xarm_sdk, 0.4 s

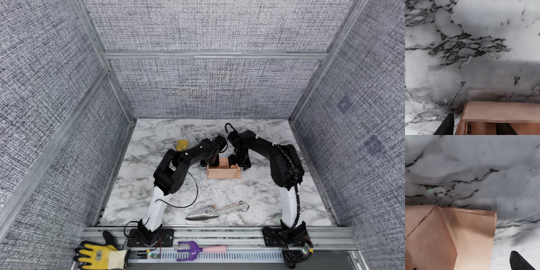R 333 -128 21, -15 1 -99, 0 -100 -1, 71. L 367 35 17, 23 3 -97, 1 -100 -3, 40. Camera -124 72 881, 64 0 -77, 0 -100 0
right.set_servo_cartesian([333.4, -128.3, 20.9, -179.6, 8.5, 0.1])
right.set_gripper_position(648)
left.set_servo_cartesian([366.8, 35.0, 16.7, -178.2, -13.1, 0.0])
left.set_gripper_position(368)

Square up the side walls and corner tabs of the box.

right.set_servo_cartesian([334.7, -139.5, 23.0, -179.4, 8.3, 0.6])
right.set_gripper_position(649)
left.set_servo_cartesian([367.9, 36.6, 3.8, -177.4, -12.7, -0.1])
left.set_gripper_position(367)
